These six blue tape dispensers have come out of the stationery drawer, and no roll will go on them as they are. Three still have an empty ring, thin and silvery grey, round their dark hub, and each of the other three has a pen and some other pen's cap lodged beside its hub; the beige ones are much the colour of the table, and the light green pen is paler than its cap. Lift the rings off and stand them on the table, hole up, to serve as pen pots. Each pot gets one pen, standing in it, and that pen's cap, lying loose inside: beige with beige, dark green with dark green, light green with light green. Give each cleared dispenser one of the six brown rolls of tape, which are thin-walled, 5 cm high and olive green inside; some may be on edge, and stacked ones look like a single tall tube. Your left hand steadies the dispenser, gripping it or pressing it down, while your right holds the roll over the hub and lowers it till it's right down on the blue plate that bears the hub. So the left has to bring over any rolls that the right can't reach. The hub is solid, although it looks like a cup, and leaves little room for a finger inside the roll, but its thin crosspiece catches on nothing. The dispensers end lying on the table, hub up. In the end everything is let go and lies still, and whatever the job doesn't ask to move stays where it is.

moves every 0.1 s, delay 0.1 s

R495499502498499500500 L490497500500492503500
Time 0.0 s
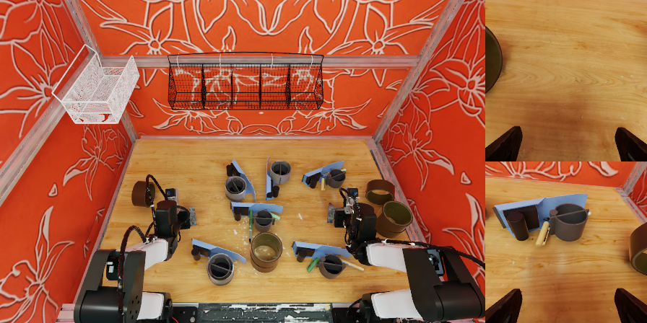C550 R591711370508546588599490496093 L440715367496560580600495508093

R490498504495498500500 L479494500500484506500
R481489510494495500500 L474491501501477509500
R474477517495491500500 L473486503502473511500
R469471521495488500500 L476483505503472511483
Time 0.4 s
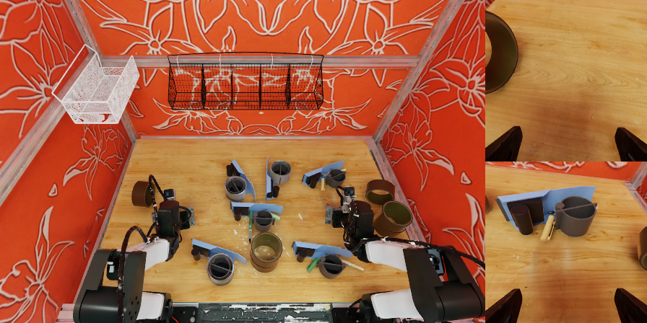C550 R587710372505552585599489501093 L436715367481560578597502522093

R467473521493486500500 L476483505502471511483
R465481519491484499500 L475487501501470512477
R465488518489483499500 L475489498500470512485
R466497516486482498500 L475490496500470512479
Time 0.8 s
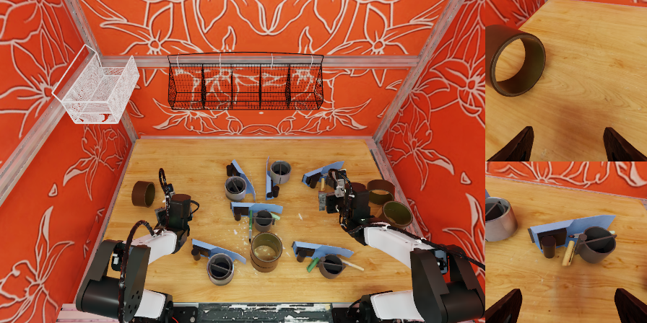C550 R578701381494555583599491514093 L433711370458555572589510544063

R466500515485482498500 L476490494500470513487
R466500514486482498500 L477490493499470513480
R465500514487481498500 L478491491498471514486
R466502513487481498500 L478492489498471515483
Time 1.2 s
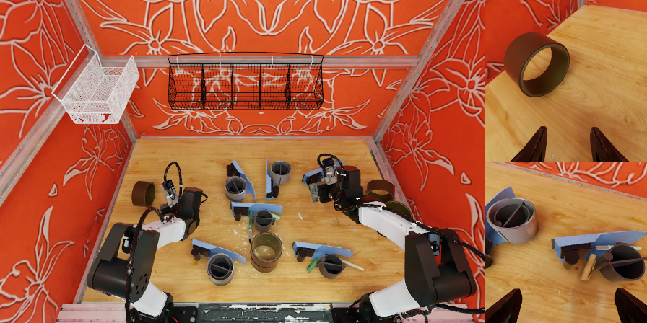C550 R571700387484564575596492528093 L430709371439551561576516562040

R466503513486481498500 L478492486497471516490
R466503513486482498500 L478492485496472516493
R465503513487482499500 L479489484496473516500
R464503514487482499500 L479488484495474517500
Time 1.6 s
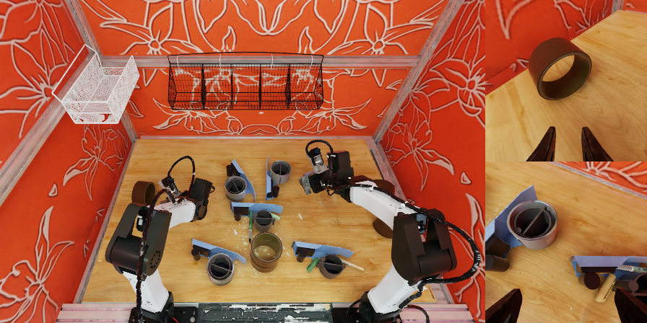C550 R560699395472573563589495545093 L426708372420544541554521582026

R463504515487482499500 L479488484493475518500
R465507515488484499500 L479490485492477518500
R469510512490486499500 L479489484491479518500
R475513506491489499500 L479488483490483517500
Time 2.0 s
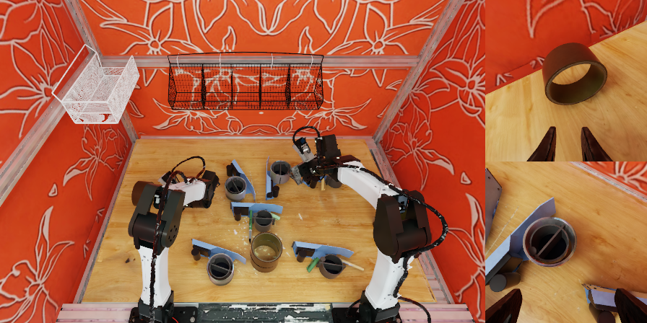C550 R551700403465578552582499557093 L423709374410538520531525592026

R481515503492492499500 L481487485490488515500
R486514501494494500500 L484487486490492513500
R488512501495495500500 L486488490490495511500
R489510501496496500500 L488489493490497510500
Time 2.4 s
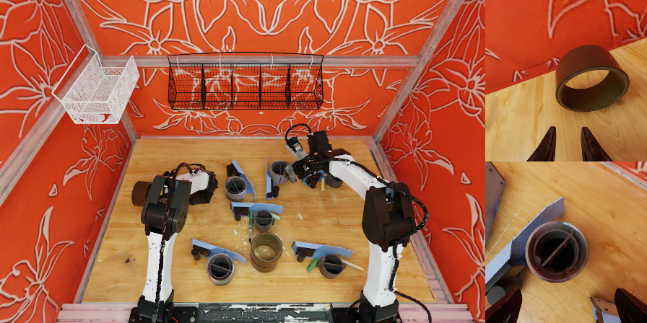C550 R548704405464581546580501561093 L420709373406533509518527594026

R489508502497496501500 L489491494490498509500
R488507502497496501500 L490491495490499509500
R488507502498496501500 L491492496489499509500
R488507502498496501500 L490492496489499509500
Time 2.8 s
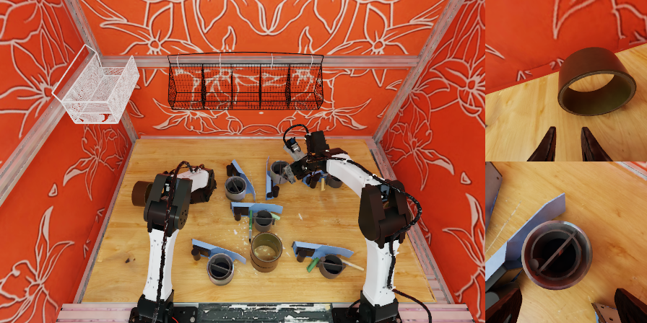C550 R547707407464582544579502561093 L419710373405531505513527595026

R489505500498496501500 L491492496489500508500
R490502500499496501500 L492490494489501508500
R492500500499497501500 L493489494489502507500
R492500499499497501500 L494489495489502507500
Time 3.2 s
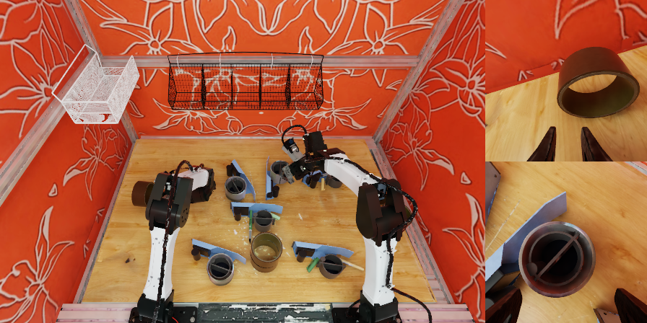C550 R546709407463583543579503562093 L418710373405530503511528595026

R492500499499497501500 L494490496489502507500
R492500499499497501500 L494491496490502506500
R493500498499497501500 L495493495491501505500
R496501498 L497494494493501503500
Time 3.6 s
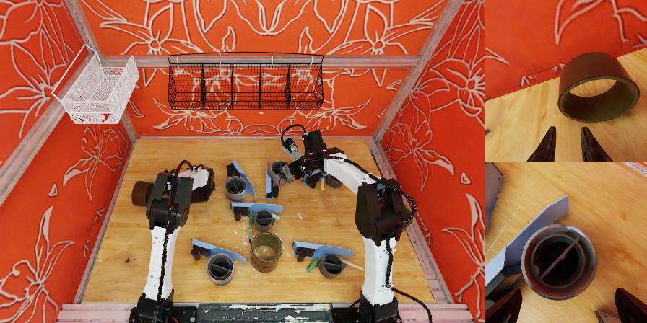C550 R545708408462582542577503563093 L417708373403525503511532594026

R498501498 L499496495494500502500
L500498497496500501500
L500500498
hold
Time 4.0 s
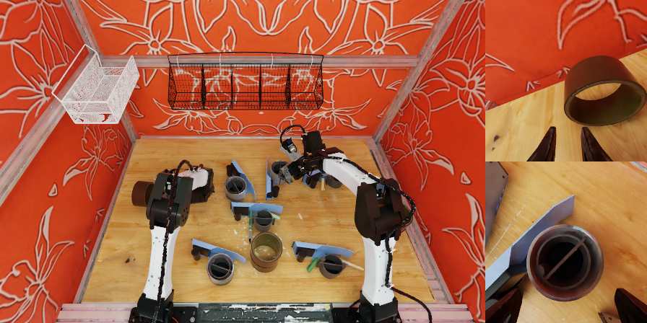C550 R544708407461583541577504564093 L417707372403523502511538592026

hold
hold
R495507504 L492503503502500499500
R489513507 L484506506502501499500
R490512506 L484506506503501499500
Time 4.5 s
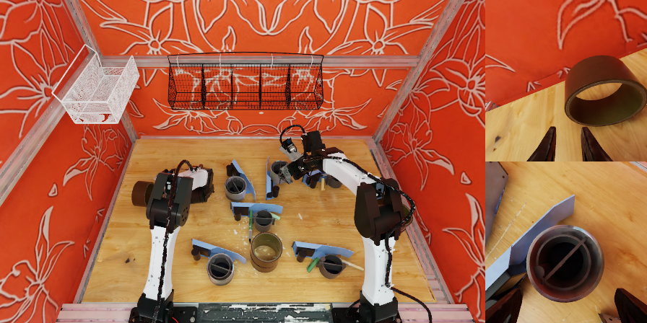C550 R543710407461583540576504565093 L415708372403523502511539591026

R490512508 L483504504503501499500
R493508511 L487498505505502499500
R495504513502502500500 L489494505506502500500
R495504513502502500500 L489492506507501500500
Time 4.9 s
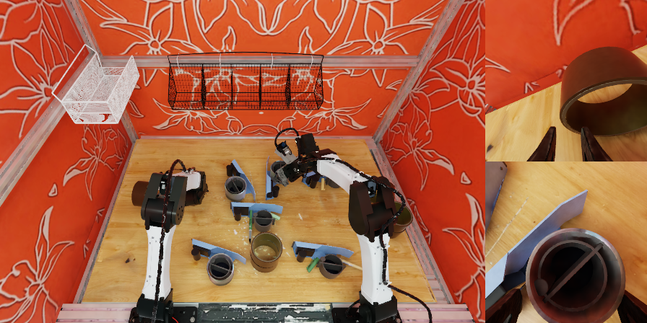C550 R540714408461584538575505566093 L410712372403524501511542590026

R495503511502503500500 L490492506507501500500
R496503509501503500500 L491493504506501500500
R497503508501503500500 L493491504506501500500
R497502509501503499500 L493490504506501500500
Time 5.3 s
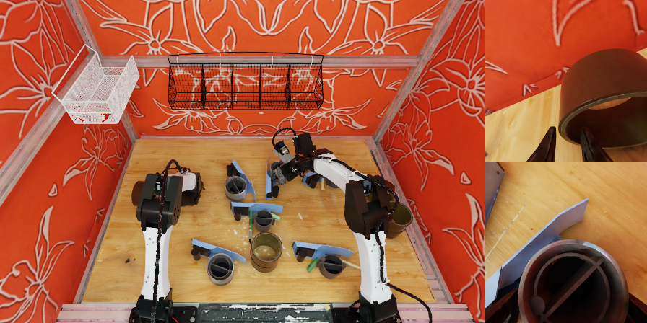C550 R538716411460583539575505566093 L407713372403524500511542590026

R498503508501503499500 L493490502506500500500
R498503508501503499500 L492490500506500500500
R500503505500503499500 L494490501506500500500
R502502504500503499500 L497489502506501500500
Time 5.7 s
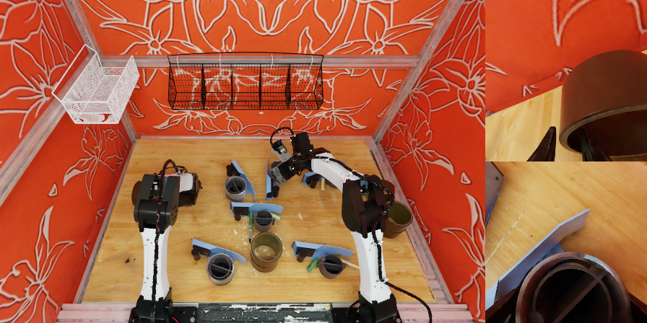C550 R536716413460583539574505567093 L405713371403524500510542590026

R503501503500503499500 L499489504507501500500
R504501502500503499500 L500489504507501500500
R504501502500503499500 L500489503506501500500
R504501502500503499500 L500489503506501501500
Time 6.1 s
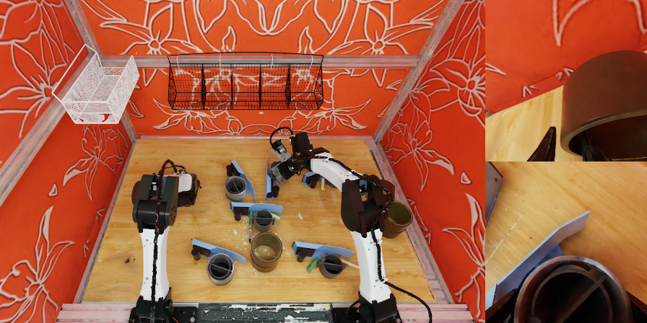C550 R536717413460583539574504567093 L405713371403524500511541590026

R503501501500503499500 L499490503506500501500
R503501501 L500494503504500501500
R502501501
hold
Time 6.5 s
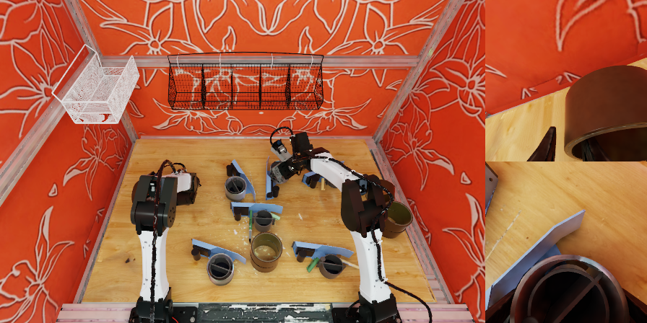C550 R537717413462583540576504565093 L404710372403524502511538592026

hold
hold
hold
R500500500500500500460 L500500501500500500474
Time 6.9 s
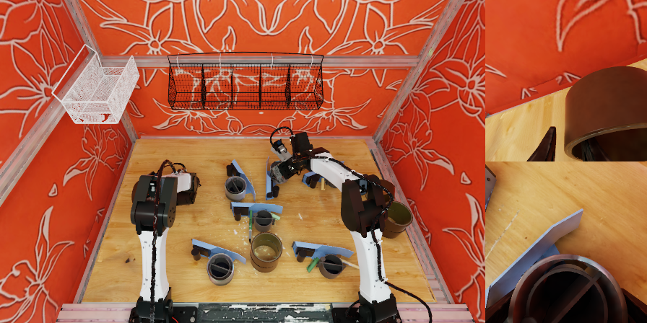C550 R537717413462583540576504565093 L404710372403524502511537592026

R500500500500500500460 L500500501500500500474
R500501500500500500460 L500500500500500500491
R500500500500500500460 L500501500499500499492
R500501500500500500460 L500501500499500499492
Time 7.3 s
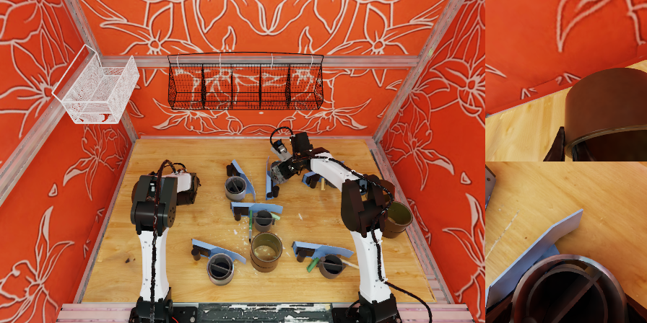C550 R537717413462583540576504564085 L404710372403523502511537592008

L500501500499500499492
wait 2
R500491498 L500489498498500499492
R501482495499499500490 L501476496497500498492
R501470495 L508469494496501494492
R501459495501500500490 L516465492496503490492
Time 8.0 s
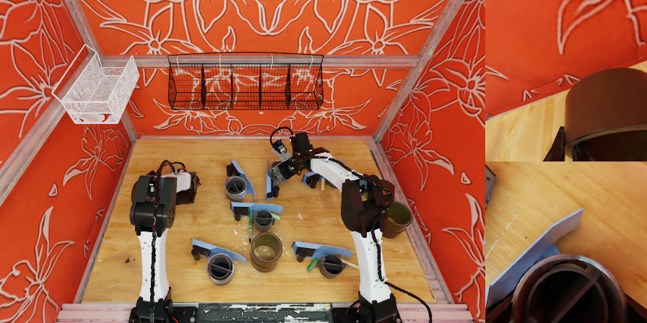C550 R537717413462584540576504564085 L404707372403524502511538592007

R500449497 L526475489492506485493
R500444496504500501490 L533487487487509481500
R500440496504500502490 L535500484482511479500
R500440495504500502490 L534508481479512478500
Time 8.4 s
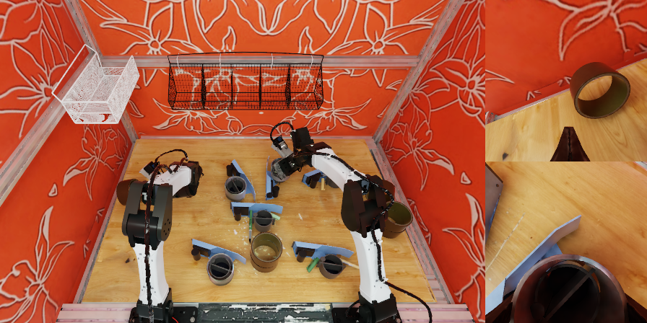C550 R537709413463584539577504564085 L413696371408538509524537590000

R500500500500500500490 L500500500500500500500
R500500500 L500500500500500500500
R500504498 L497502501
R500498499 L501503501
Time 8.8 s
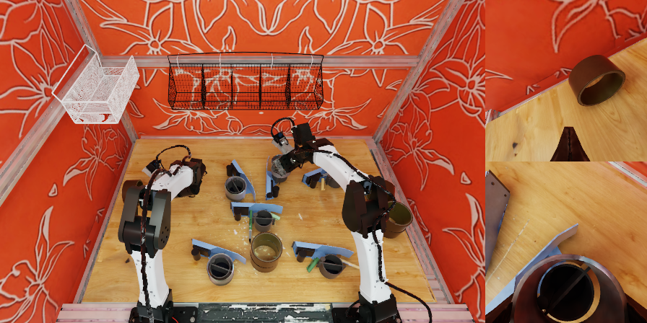C550 R537707413463584539577504564085 L415695370410543511529539588000

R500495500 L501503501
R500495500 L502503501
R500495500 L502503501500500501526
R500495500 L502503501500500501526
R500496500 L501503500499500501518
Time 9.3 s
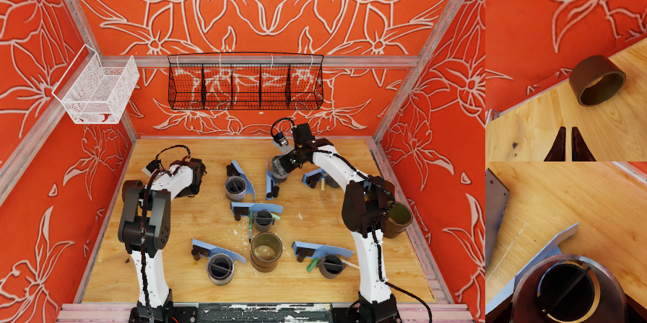C550 R537707413463584539577504564085 L415695370410543511529539588025

R500498499 L500503500
L500503500
L500503500
R501487496 L498505501501498500500
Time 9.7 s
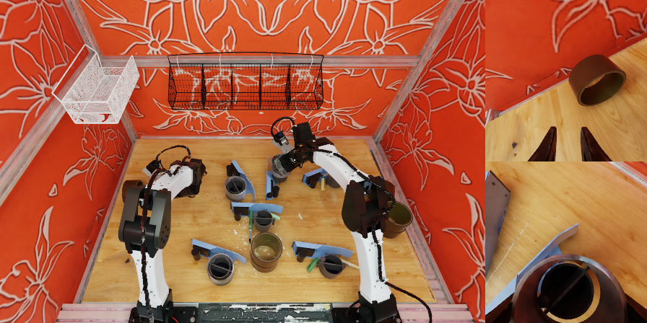C550 R537706413463584539577504564085 L415695370410543510528539588025

R502474493499500500490 L496507502503496500500
R502459495502501501490 L494508503503494500500
R502449498505502502490 L494508502503493500500
R503450498506502502490 L493507500503492499500
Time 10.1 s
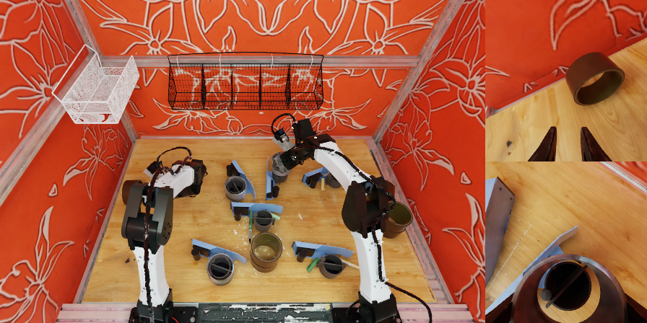C550 R538701413463584539577504564085 L415698372410542508525536590025

R513452490507507502490 L491507499503491499500
R522452483509512503490 L491509499503489499500
R530462474508517503490 L491510499502489499500
R534471475509520503490 L491511498502489498500
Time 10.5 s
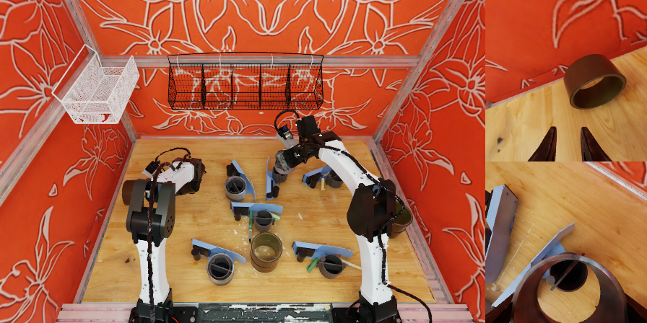C550 R542693406466584542582504558085 L413701374409542503517531593025

R531481481509519503490 L492509495501490498500
R533489482508521503490 L493509495501489497500
R535490482508522503490 L493511495501489497500
R532488484508521502490 L494511494500490496500
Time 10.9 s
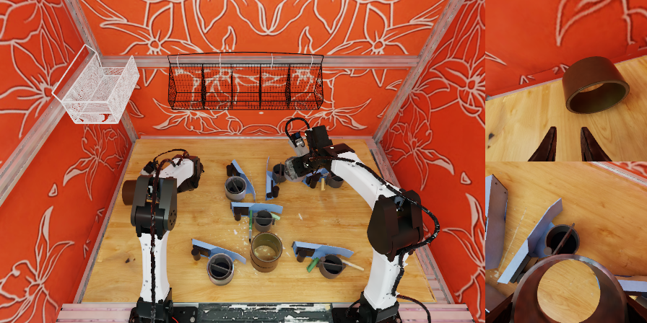C550 R551695396475584548591503542085 L411703376409541497509527596025

R532484484509521502490 L494512493500490496500
R533484482509523503490 L493512494500490495500
R529487484508520502490 L494511494500491496500
R532490482508521502490 L493513493498492496500
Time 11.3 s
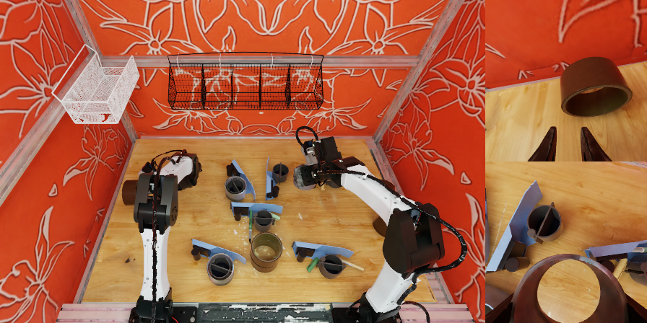C550 R559694388484583553597502525085 L409705377409542492502523597025

R533491481508522502490 L492513493498493496500
R530494482507520502490 L494512494497494496500
R531496482507520502490 L496509493497495495500
R532500481507521501490 L498507493497496495500
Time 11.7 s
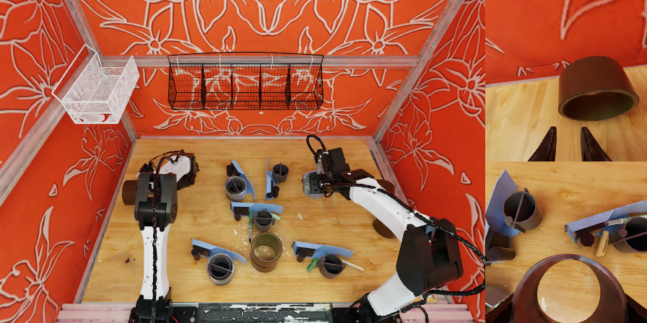C550 R565695381493583556599502510085 L407707377410542489498522598025

R531503481506520501490 L500505492496497496500
R532507481506520501490 L500504492497497496500
R532510482507519501490 L500504492496497496500
R530512483507518500490 L499505492496497496500
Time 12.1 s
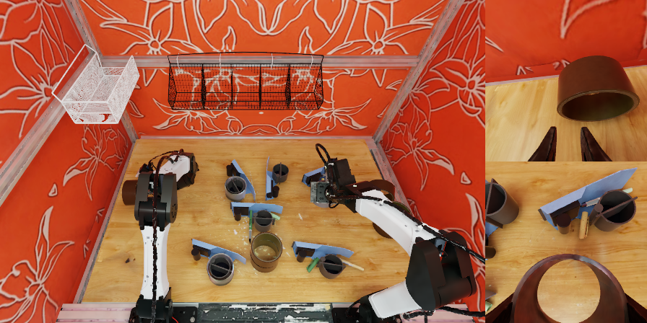C550 R573699374503582556600501493085 L407707377410542489498521598025

R525515487507515500490 L499504493497498497500
R519515494508513500490 L499503495497498498500
R516514497507511500490 L500502496
R513512500507508500490 L501502498
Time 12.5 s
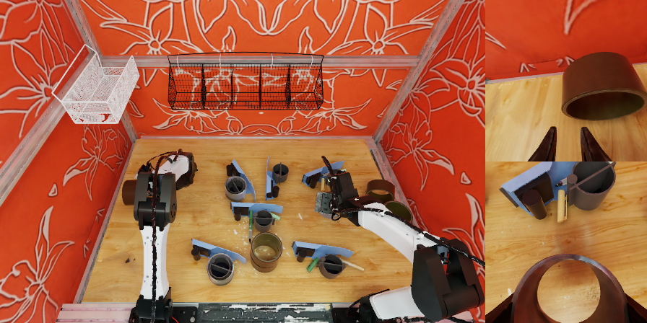C550 R579708368510583555598500481085 L407708376412544485496524597025

R510509503507506500490
R508509503505504500490
R507509503504503499490
R507507502504503499490
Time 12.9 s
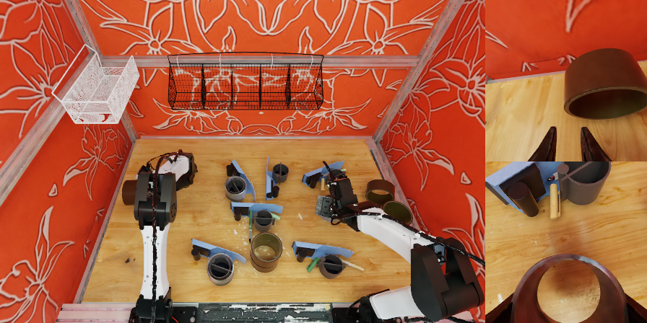C550 R580711368511581557598502478085 L407709375412545484496525597025

R507508500502503499490
R507508499502503499490
R507510499501503499490
R508511497501503498490
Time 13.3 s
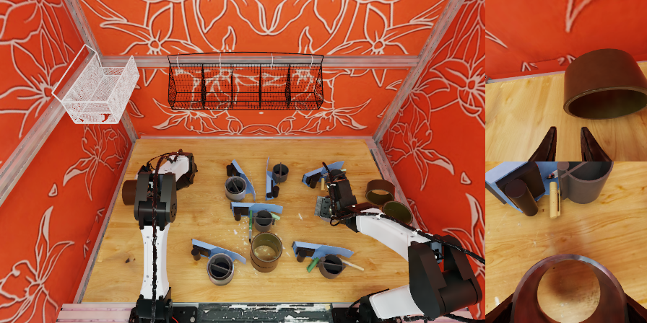C550 R580713367511581557598502478085 L407709375412545484496525597025

R508510497501503498490
R508506498501503499490
R507503499502502499490
R507502500502502499490
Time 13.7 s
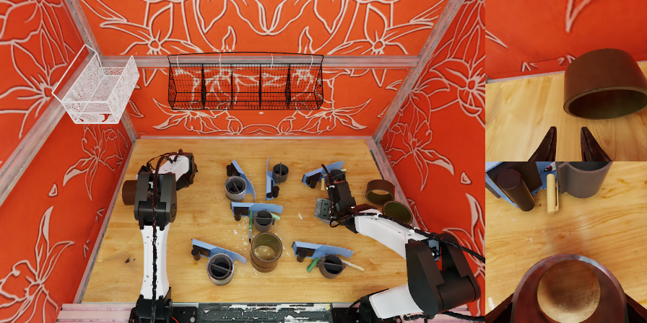C550 R580715367512582556597501478085 L407709375412545484496525597025

R506502500502502499490
R506503499502502499490
R505502499
R504500500
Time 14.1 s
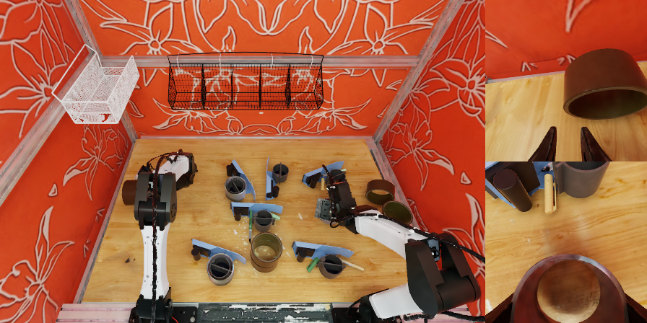C550 R581716366513582556597501477085 L407709375412545484496525597025

R502498501
R501498501
hold
hold
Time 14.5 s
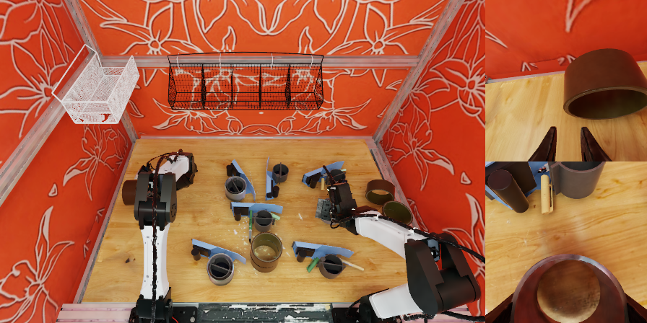C550 R582716367514581557597500476085 L407709375412545484496525597025

hold
hold
R500498500500500500514
R500498500500500500509
R500498500500500500508
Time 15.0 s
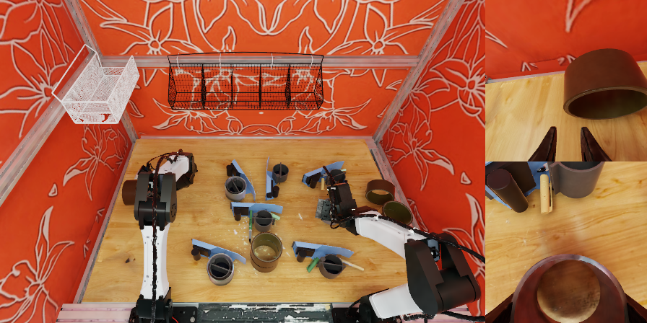C550 R582716367514581557597500476088 L407709375412545484496525597025

hold
hold
hold
R500492491499501500500
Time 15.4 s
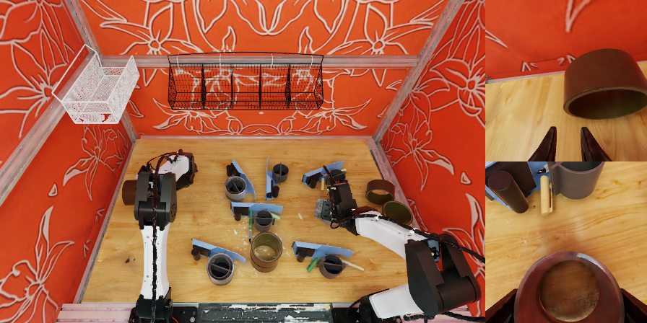C550 R582716367514581557597500476092 L407709375412545484496525597025

R500485482498501500500
R499474479
R497470479499500500500
R493469487499498501500 L500500502501501500500
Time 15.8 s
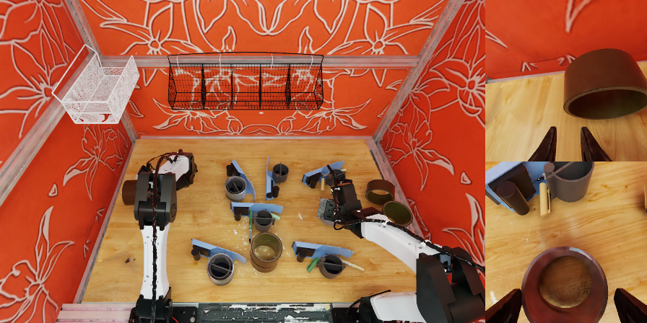C550 R582708362514580559597502474092 L407709375412545484496525597025

R491467496500497502500 L500500503
R492475515499497504480 L492503502
R492486529498496505480 L485506501502501500500
R493497528497495505489 L484506500
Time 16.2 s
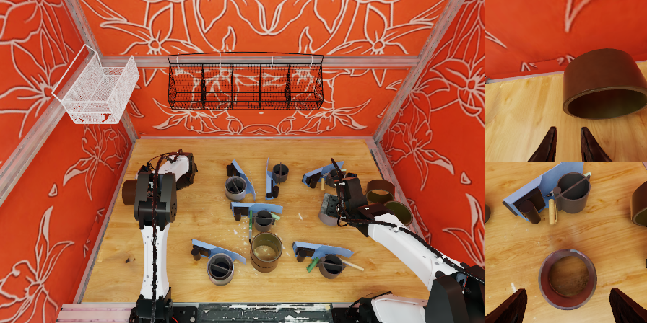C550 R581697366511578562597505475073 L406710376412545485496525597025

R494505531495494505460 L483505498
R493504536496493506460 L485501501504501500500
R493499541497493507474 L487498501504501500500
R493505543497493507491 L487496501505501500500
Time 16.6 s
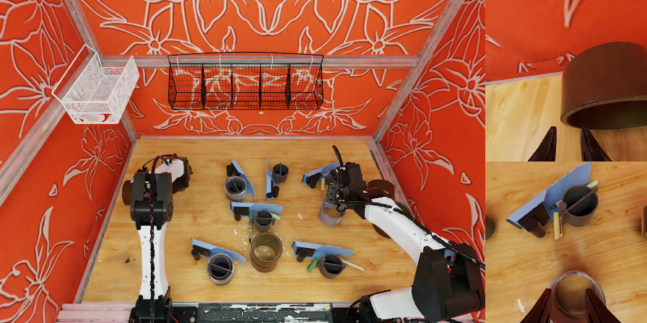C550 R582699374508581559597508475032 L402714374412545483496528596025

R493510539497493507494 L488493501505501501500
R492514535498493506500 L489492501505501501500
R492517527498494505500 L491490502506501501500
R491516520498495504500 L493489502506501501500
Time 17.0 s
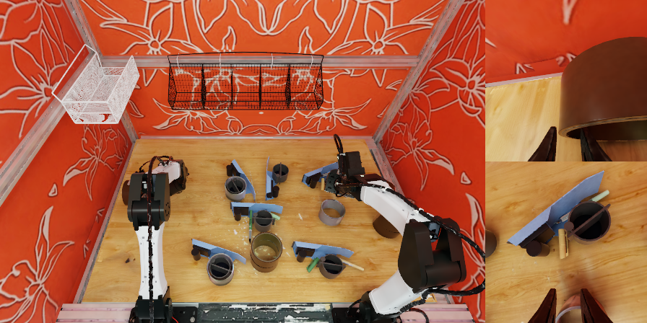C550 R583702385503583556596512476025 L399716374412545483496528596025

R492515517499495503500 L494488502506500500500
R493514515499496503500 L494488502505500501500
R494512514499496502500 L495488501505500501500
R494510513500496502500 L495489501505500501500
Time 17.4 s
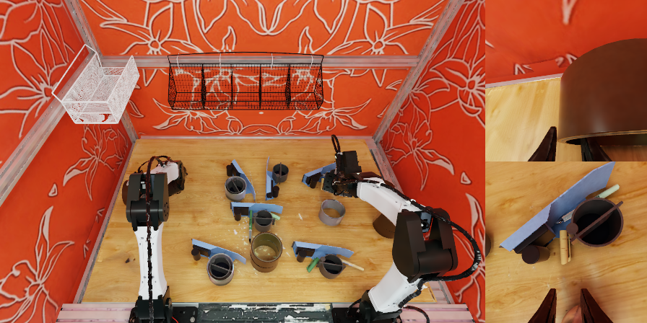C550 R582707387501585553596513477025 L397716373412545483496528596025

R494509513500496502500 L496489501505500500500
R494509512500496502500 L495489501505500500500
R495510512499497502500 L495489500505500500500
R495509511499497502500 L496489500505500501500
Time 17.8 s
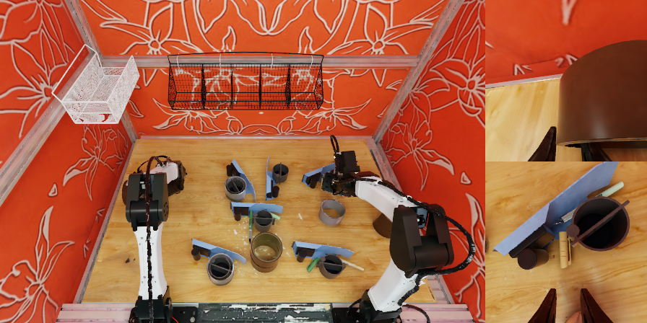C550 R582710389501586552596513477025 L397717373412545483496528596025

R495506510500497502500 L497488501505500501500
R494504509500496502500 L497488501505500501500
R494503508501496502500 L497488501505500501500
R494503508501496502500 L497489501504500500500
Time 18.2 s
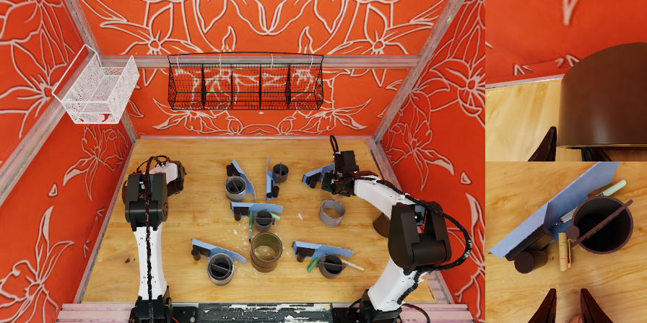C550 R582710390500586552596513477025 L397716373412545484496526596025

R494504507500497501500 L498493501
R495504507500497501500 L499498501
R495504506
R496502504 L501502500
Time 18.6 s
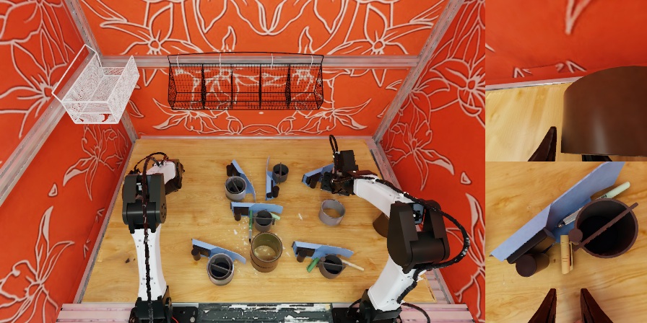C550 R581711391499586551597514478025 L396713374412545485496523597025

R498500502 L500502499
R499498501
hold
hold
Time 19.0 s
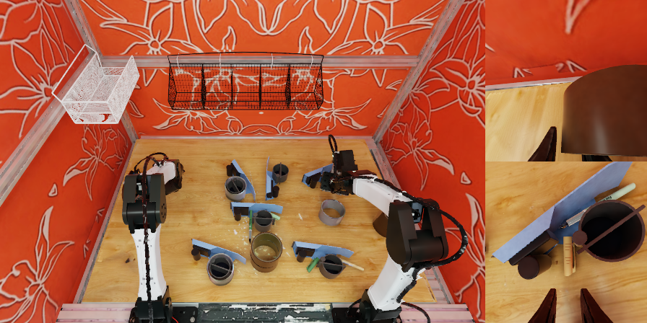C550 R581711391498585552597514480025 L396713374412545485496524597025

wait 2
L500501500500500500475
L500501500500500500475
L500501500500500500490
L500501500500500500491
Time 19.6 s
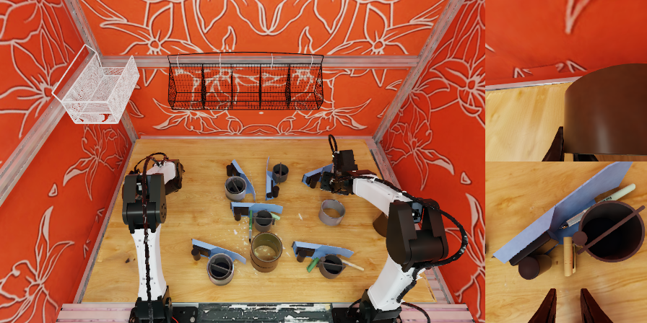C550 R581711391498585552597514480025 L396713374412545485496524597009

L501501500500500500491
L501487498
L501474496499500499491
L510465492500501495491
L520457490501502491491
L533463488500504483491
L544476485497506478491
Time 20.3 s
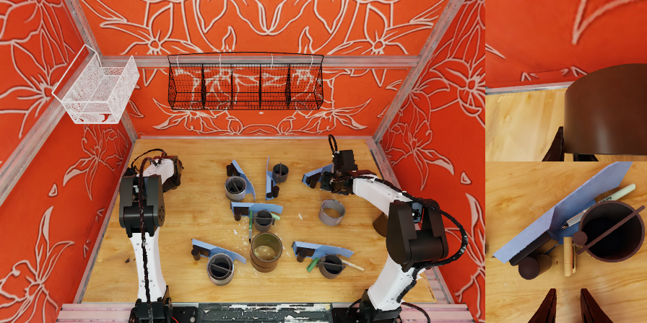C550 R581711391498585552597514480025 L398705372413548486497523597009

L549490482493507473491
L549499478490508471491
L547503476488508470491
L546503477489508470491
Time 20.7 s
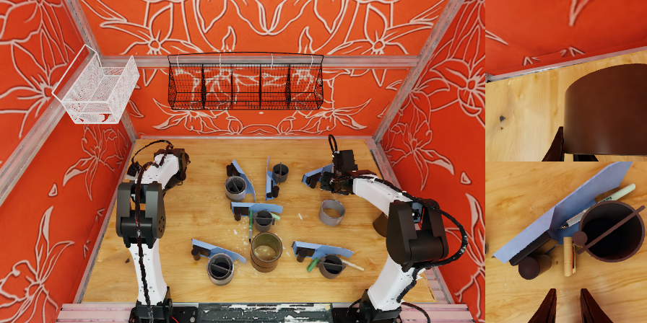C550 R581711391498585552597514480025 L410700369425565492510524597009

L546501478489508470491
L546501478490509470491
L545500478490509470491
L545500478490509470491
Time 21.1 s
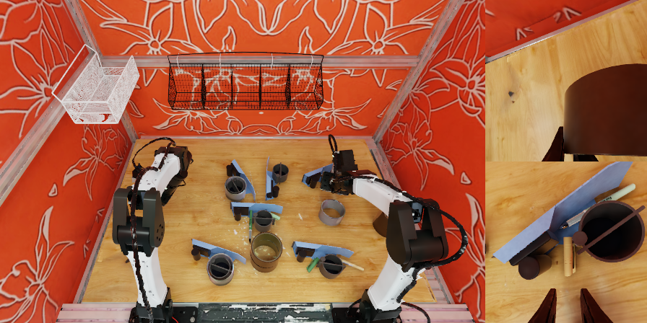C550 R581711391498585552597514480025 L421699364443581492524527593009

L546499478490509470491
L546499479490509470491
L547497479491509470491
L547496479491509470491
